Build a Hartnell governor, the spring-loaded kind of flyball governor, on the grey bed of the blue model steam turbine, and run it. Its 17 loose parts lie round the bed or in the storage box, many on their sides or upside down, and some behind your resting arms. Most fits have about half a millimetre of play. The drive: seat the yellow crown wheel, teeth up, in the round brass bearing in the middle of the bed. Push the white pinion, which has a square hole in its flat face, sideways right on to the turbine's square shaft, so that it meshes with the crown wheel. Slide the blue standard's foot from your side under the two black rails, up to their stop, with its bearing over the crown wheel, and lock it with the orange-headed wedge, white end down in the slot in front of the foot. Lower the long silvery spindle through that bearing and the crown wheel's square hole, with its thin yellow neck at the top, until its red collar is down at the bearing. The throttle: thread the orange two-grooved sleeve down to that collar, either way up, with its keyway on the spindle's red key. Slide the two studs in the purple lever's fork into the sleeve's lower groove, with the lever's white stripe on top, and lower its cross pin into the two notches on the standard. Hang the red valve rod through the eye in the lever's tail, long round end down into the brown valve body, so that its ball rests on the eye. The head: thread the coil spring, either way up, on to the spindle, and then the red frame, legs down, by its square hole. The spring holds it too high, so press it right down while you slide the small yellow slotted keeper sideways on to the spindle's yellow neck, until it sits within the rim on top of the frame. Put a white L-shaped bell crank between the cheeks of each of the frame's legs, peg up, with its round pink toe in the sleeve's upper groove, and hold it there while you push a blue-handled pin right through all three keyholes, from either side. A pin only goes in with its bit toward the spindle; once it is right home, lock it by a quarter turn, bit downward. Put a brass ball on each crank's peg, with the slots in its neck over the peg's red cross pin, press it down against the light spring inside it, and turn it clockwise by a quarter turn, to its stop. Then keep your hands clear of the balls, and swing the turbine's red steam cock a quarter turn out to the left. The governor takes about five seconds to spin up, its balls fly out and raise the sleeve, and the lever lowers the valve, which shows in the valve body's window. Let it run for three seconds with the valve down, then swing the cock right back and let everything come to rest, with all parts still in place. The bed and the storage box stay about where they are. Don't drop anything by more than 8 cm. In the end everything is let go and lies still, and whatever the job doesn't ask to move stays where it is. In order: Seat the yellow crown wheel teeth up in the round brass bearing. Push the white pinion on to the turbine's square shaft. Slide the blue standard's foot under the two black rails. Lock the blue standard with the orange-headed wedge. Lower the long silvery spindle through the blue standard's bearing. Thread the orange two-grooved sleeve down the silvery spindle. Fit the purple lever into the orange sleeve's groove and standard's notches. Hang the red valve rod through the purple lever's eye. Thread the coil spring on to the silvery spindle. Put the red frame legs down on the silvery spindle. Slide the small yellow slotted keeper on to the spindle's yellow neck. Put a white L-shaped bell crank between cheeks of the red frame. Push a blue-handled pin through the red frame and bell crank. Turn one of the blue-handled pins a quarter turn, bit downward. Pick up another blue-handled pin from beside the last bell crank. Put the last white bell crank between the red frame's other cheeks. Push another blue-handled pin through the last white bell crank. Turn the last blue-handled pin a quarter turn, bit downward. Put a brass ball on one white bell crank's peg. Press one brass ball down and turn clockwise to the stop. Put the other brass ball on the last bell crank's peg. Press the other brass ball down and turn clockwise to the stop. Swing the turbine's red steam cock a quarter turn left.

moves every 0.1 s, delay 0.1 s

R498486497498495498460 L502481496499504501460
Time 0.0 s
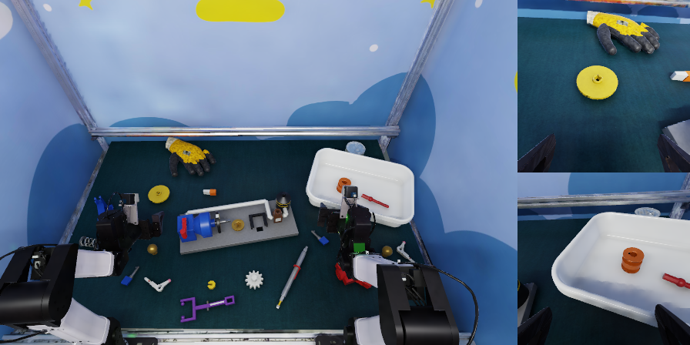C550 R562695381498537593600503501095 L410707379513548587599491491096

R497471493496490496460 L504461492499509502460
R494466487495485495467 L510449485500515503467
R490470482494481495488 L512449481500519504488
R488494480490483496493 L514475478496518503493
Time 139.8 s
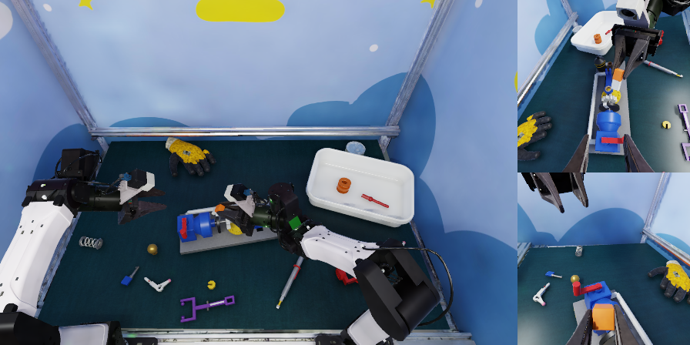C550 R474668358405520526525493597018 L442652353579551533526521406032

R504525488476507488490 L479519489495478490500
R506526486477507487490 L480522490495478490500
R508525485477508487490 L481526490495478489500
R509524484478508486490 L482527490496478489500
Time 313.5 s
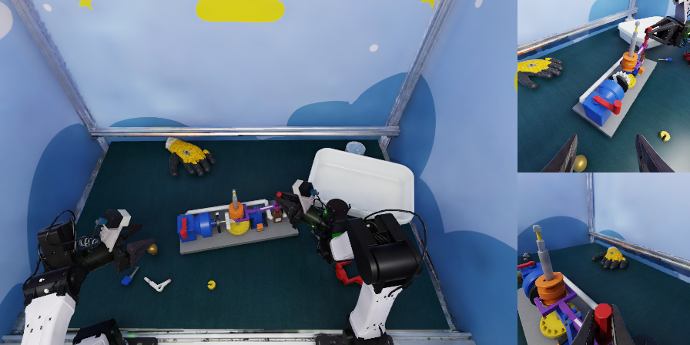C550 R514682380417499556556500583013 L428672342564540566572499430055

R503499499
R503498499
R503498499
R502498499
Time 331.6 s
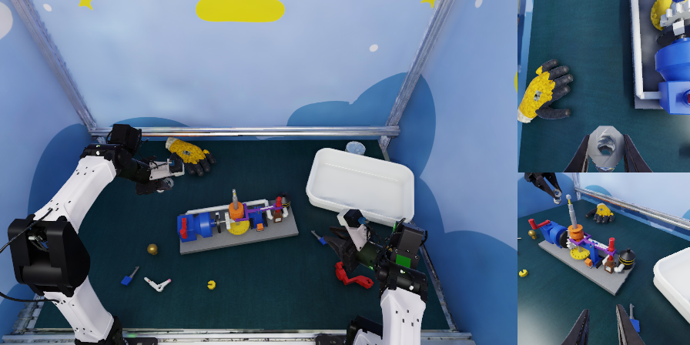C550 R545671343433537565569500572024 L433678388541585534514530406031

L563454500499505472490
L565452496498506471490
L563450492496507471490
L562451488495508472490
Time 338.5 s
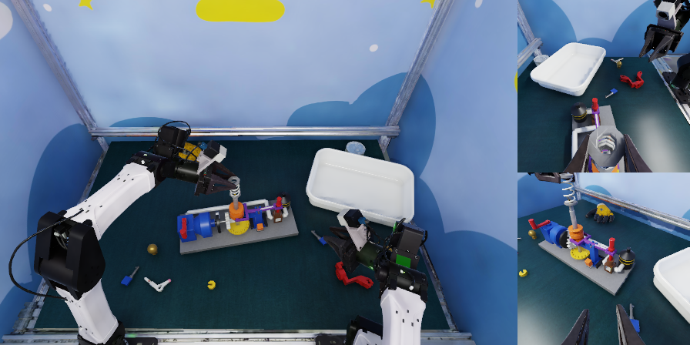C550 R545671343433537565569500572024 L485658373594535498499497400031

L498503500503498500490
L498504500503498500490
L498504500503498500490
L499504500
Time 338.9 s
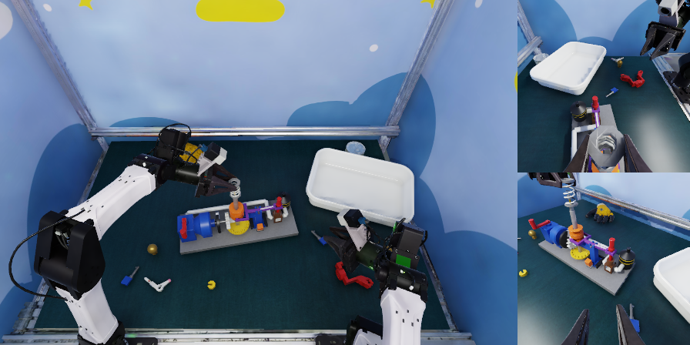C550 R545671343433537565569500572024 L485660373594535498499496400031

L498505500
L498505500
L498506500
L498506500
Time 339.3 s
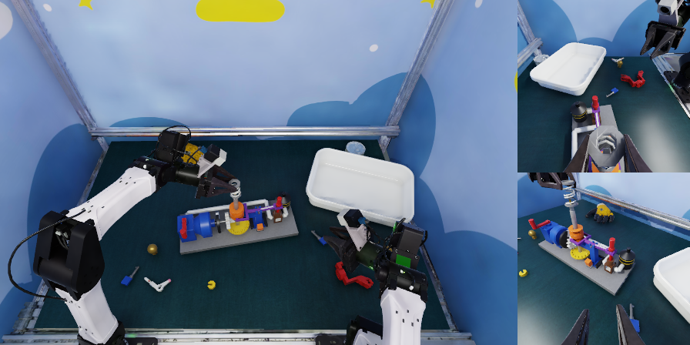C550 R545671343433537565569500572024 L485661373594534498499498400031

L498507500501498502490
L498508501501498502490
L498510501501498502490
L498512501501498502490
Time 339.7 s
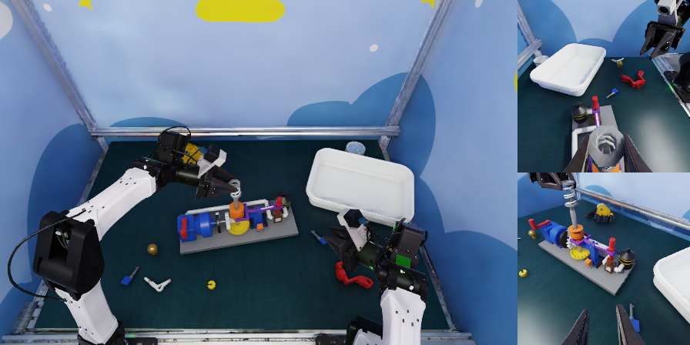C550 R545671343433537565569500572024 L485661373594533498499498400031

L498515501501497502490
L498516501501497503490
L498514502502497502490
L498513502502498502490
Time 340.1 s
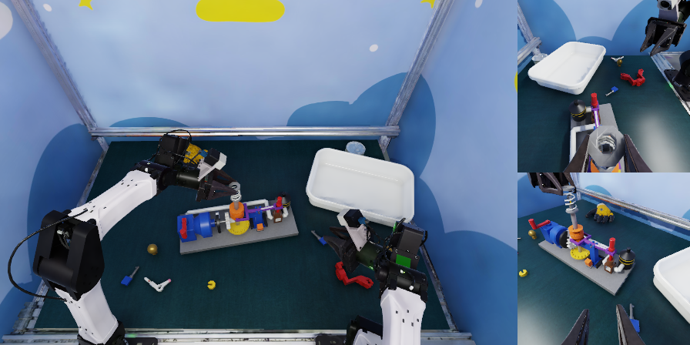C550 R545671343433537565569500572024 L485664373594533498499498400031

L498515502501498502490
L499516502501498502490
L499518502500497502490
L498520502500497503490
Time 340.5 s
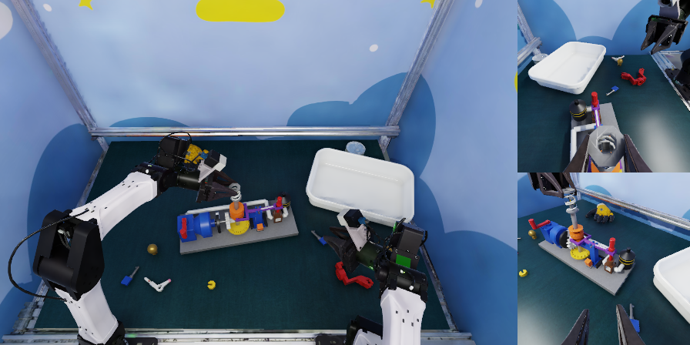C550 R545671343433537565569500572024 L485665373594533498499499400031

L500500500500500500490
L500500500
hold
L500504500
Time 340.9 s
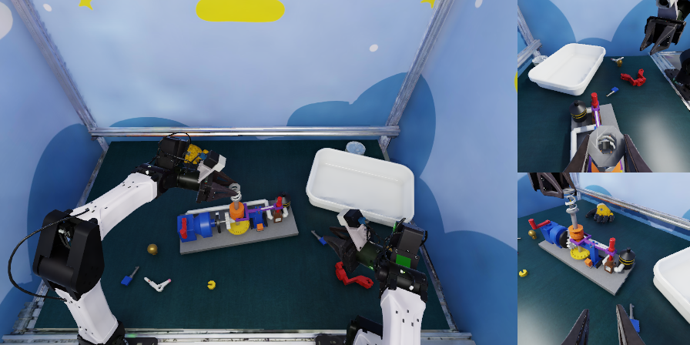C550 R545671343433537565569500572024 L485665373595532498498500400031

L500505500
L500505500
L500504500
L500501500500500500490
L500500500
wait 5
L499500501499498502490
L499499501498496503490
L498499501498496503490
L498499500498496503490
L498499500499497502490
L498497499
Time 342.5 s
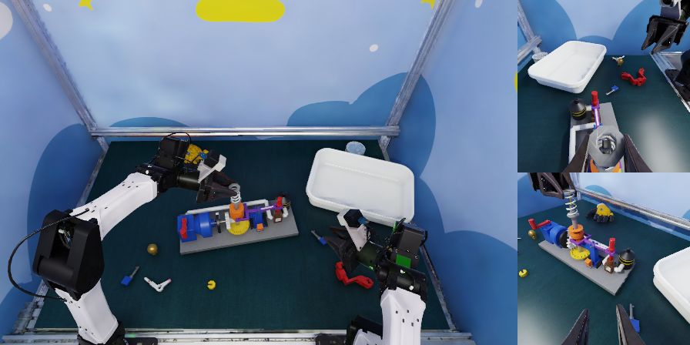C550 R545671343433537565569500572024 L484665373594533499500497400031

L499498499
L499499499
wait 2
L499498499
L499498499
L499497499
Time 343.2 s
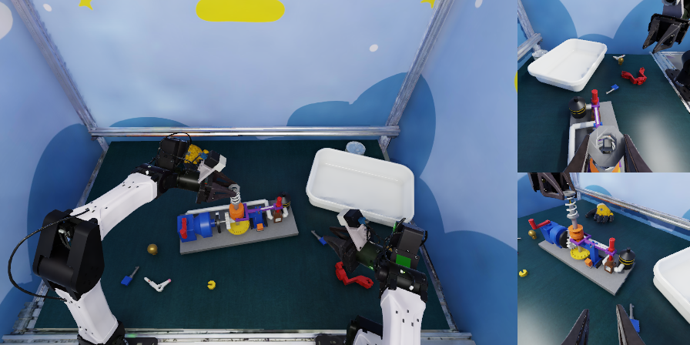C550 R545671343433537565569500572024 L484666373594534499500496400031

L500495499
L500494499
L500495500
L500497500
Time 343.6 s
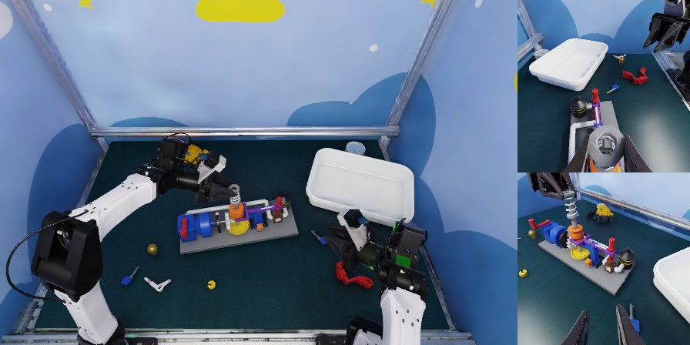C550 R545671343433537565569500572024 L484666373594534500501497400031

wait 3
L501502500
L501504500
L501506500
L500508500
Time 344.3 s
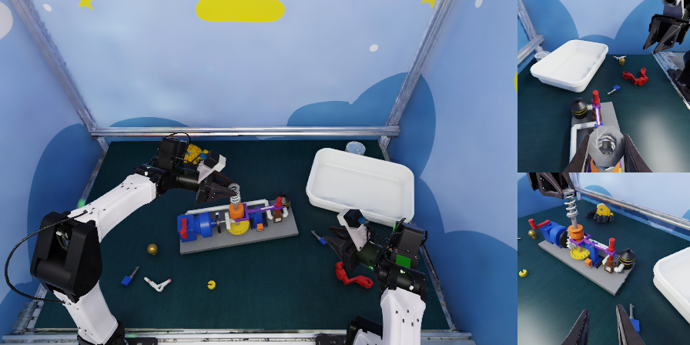C550 R545671343433537565569500572024 L484665373594534500501498400031

L500509500
L500510500
L500511500
L500512501
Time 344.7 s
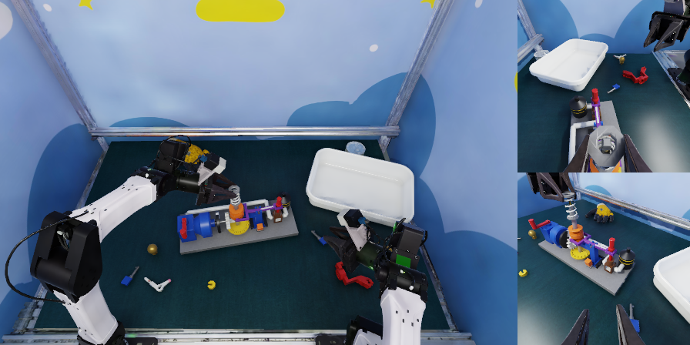C550 R545671343433537565569500572024 L484667373594533500501498400031

L500510501
L500511501
L500512501
L500513501
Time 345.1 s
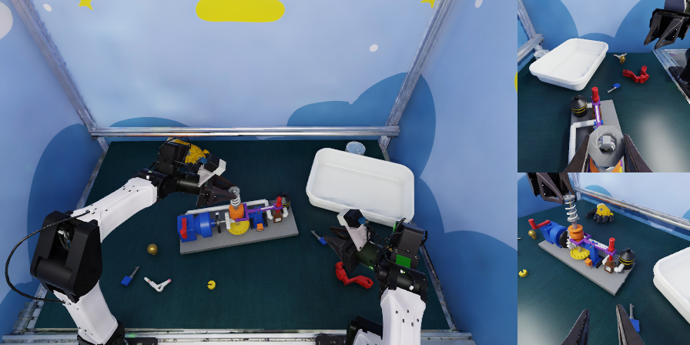C550 R545671343433537565569500572024 L484669372594533501501499400031

L500514501
L501514501
L501515501
L501516501
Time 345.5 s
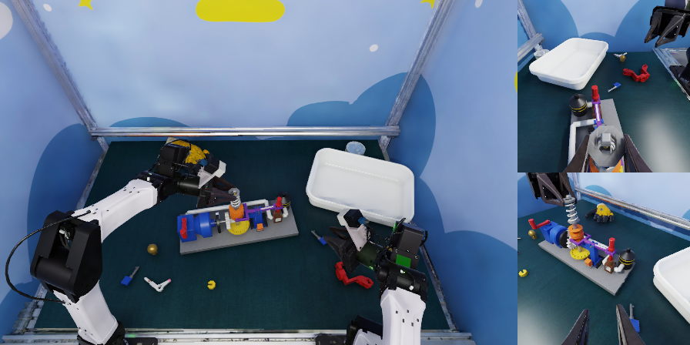C550 R545671343433537565569500572024 L484670372594533501501500400031

L501516501497500502490
L501516501497500502490
L501516501497500502490
L500516502497500502490
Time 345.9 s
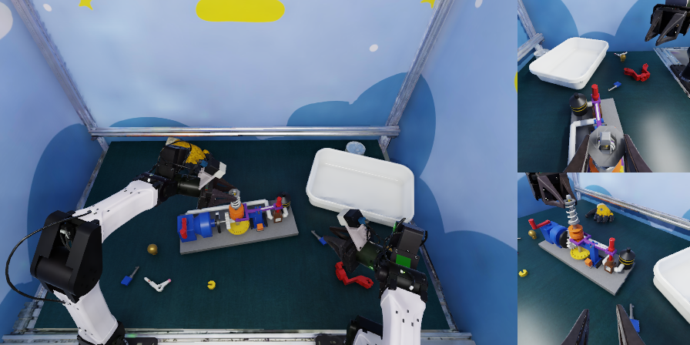C550 R545671343433537565569500572024 L484671372594533501501500400031

L500516501497500501490
L500515501497500501490
L500515501497500501490
L500513502497500501490
L500512501497500501490
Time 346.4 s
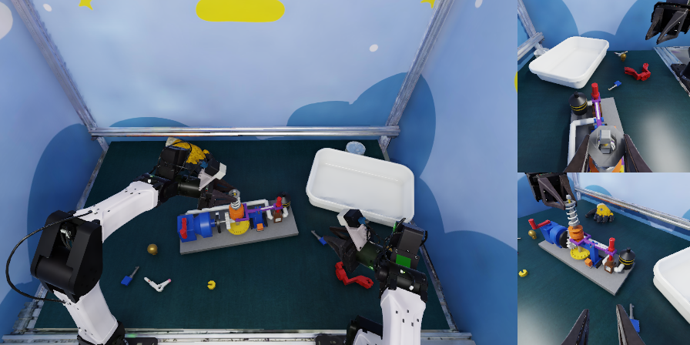C550 R545671343433537565569500572024 L484672372594533501502500400031

L500510501
L500505500
hold
hold
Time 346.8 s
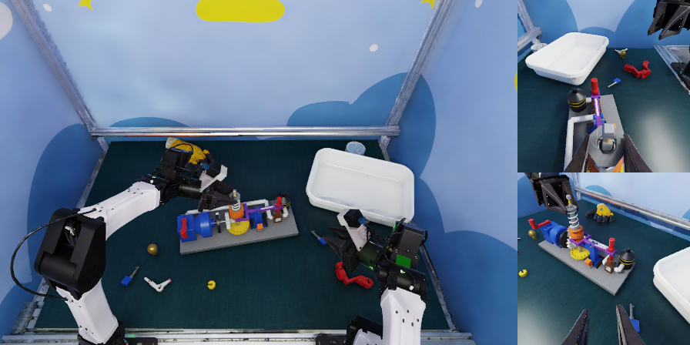C550 R545671343433537565569500572024 L484675373594534501502498400031

hold
L500500500500500500514
L500500500500500500512
L500500500500500500511
hold
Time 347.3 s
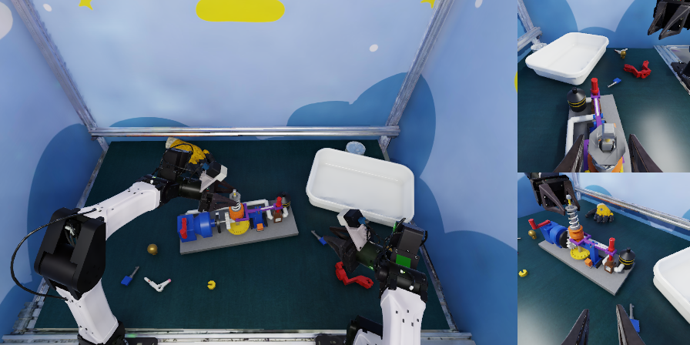C550 R545671343433537565569500572024 L484675373594534501502498400042

hold
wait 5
R500508500498498492540 L489498497499502500500
R500517501496497485540 L478495493498503501500
R501523501494496480540 L470491491498503501500
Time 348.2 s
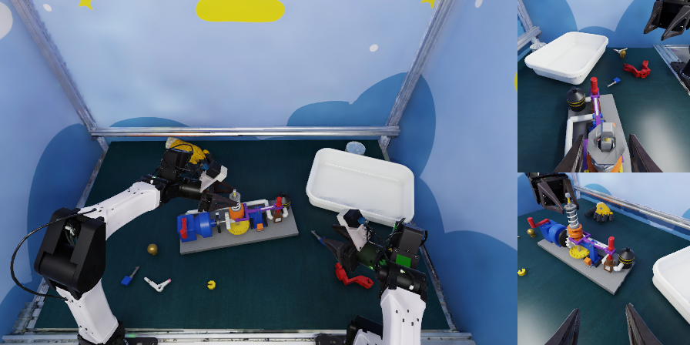C550 R546672344434539564569498572052 L483675372594535500501497400042

R502526500493494477521 L465484494
R505525498493494476512 L463474494502498499500
R506523497494494477500 L461467493504495498500
R506519495495495480500 L465464491505493498500
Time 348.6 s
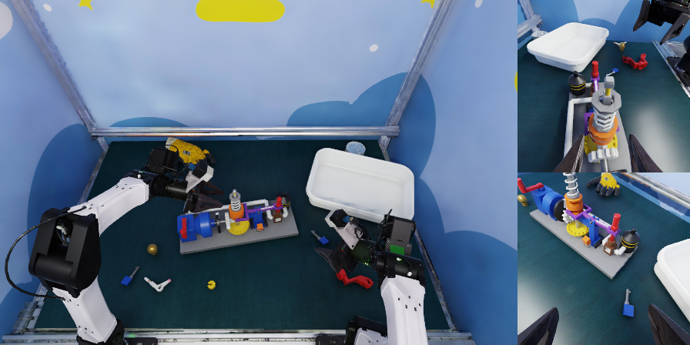C550 R545679344440555557563490577083 L473676372593537501504493400042

R506517494495494481500 L465466484504491499500
R506516494495493482500 L465473479502490500500
R505515494495493483500 L467479479500490500500
R505515493495492483500 L465482478500487501500
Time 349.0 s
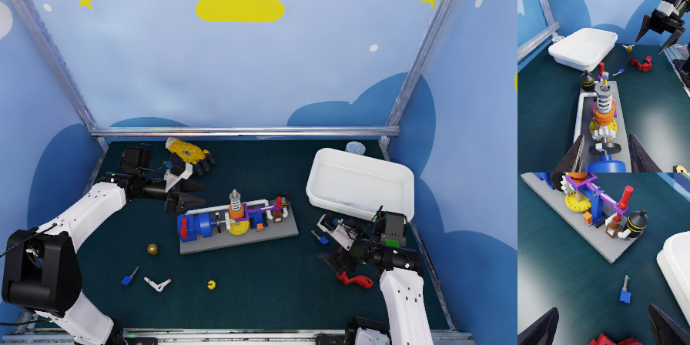C550 R547684343447568551556483581083 L461668369592537512514498401042

R505515492495491482500 L464485476499485501500
R506512493496492484500 L467488477499486502500
R507512492495491483500 L467489476500484502500
R508512491494490482500 L467494475499483502500
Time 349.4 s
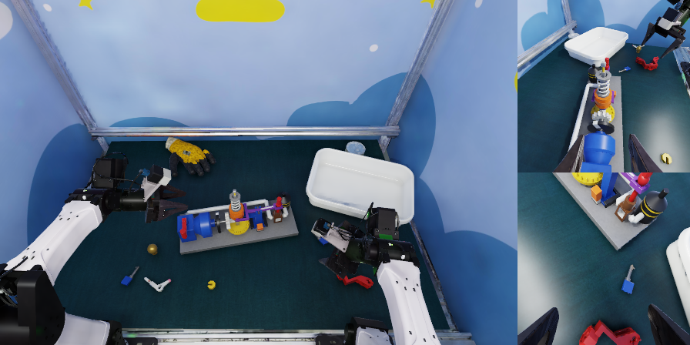C550 R548689342455578543547479586083 L450664362589537526528499404042

R506510491495491484500 L473499477498485501500
R507510490495489483500 L473499478499484501500
R508511489494488482500 L472504476499482501500
R507509491495490486500 L478504481499485501500
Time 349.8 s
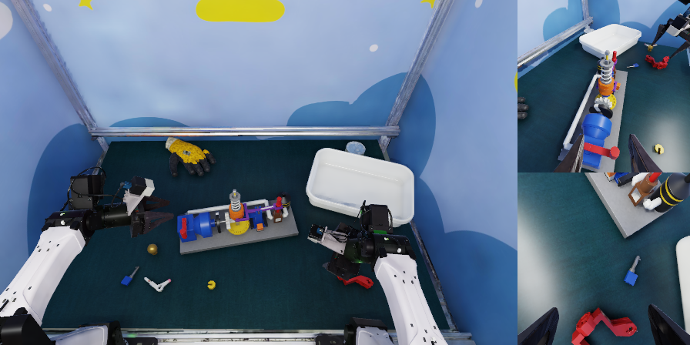C550 R549692340463586536535477591083 L442664354584539539543498410042

R508509490494489484500 L478504481501484501500
R510509489494488483500 L477508480501482501500
R510509488493485480500 L472517477500478501500
R513509487492484479500 L472517477501477501500
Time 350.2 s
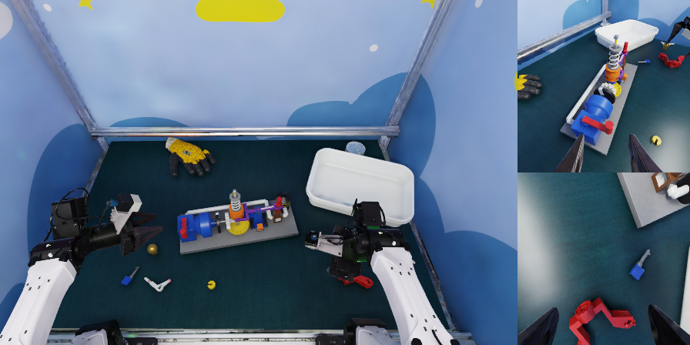C550 R551695339473592529521477595083 L434668346575540553558498419042

R510506489494488484500 L481510487501484501500
R512506489493488484500 L489505496500490500500
R512506489493486483500 L495499502500496500500
R513506488492483481500 L496499502
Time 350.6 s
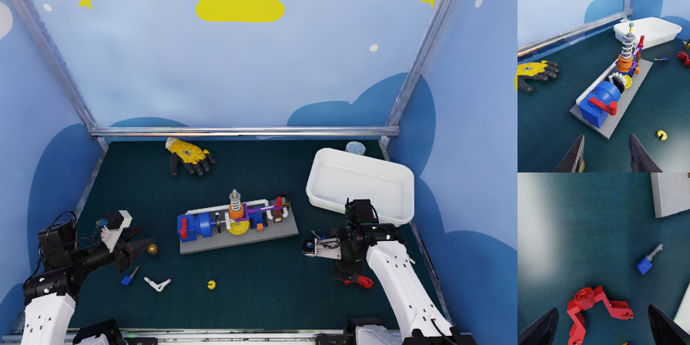C550 R554697337485596522506479598083 L429672341566539564570500428042

R514505488491482480500 L497498501
R515505488491482480500 L497497501
R516504488491482479500 L498497501
R517507488490481479500 L498497501
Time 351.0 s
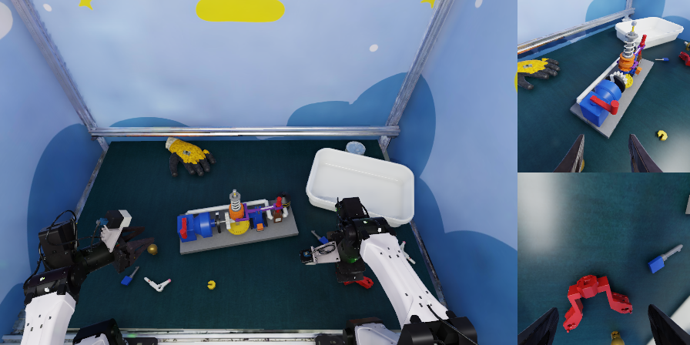C550 R556699336499599515487485598083 L429672342565540564571499429042

R517509489490482480500 L499498500
R515507491492486484500
R511507492494491489500
R509508492496494493500
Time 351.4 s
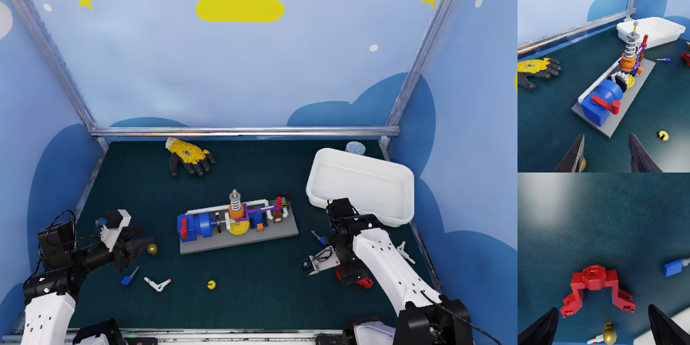C550 R559702335512599510471494595083 L429672342565540565571499430042

R506511491496496495500
R505513491496497496500
R505512493496498497500
R504511494496498497500
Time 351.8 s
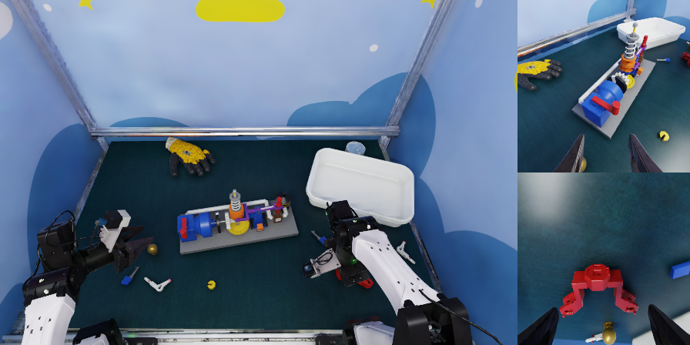C550 R560704335514599510468495595083 L429672342565539565571500430042

R504509494497499498500
R503507493497499498500
R504505492497499498500
R503504492496498498500
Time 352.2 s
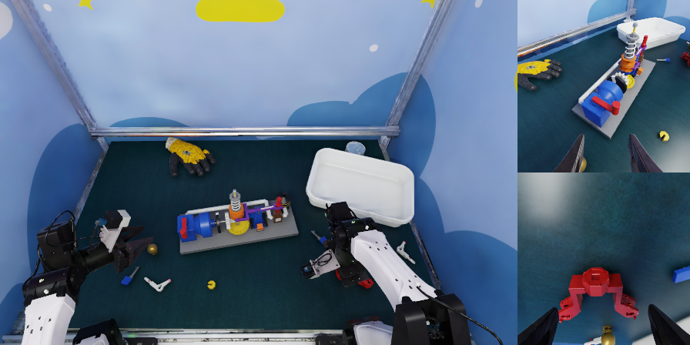C550 R560706335514598510468495595083 L429672342565539565571500430042

R503503492496498498500
R503503491496499498500
R503503492496499498500
R503503492497499498500
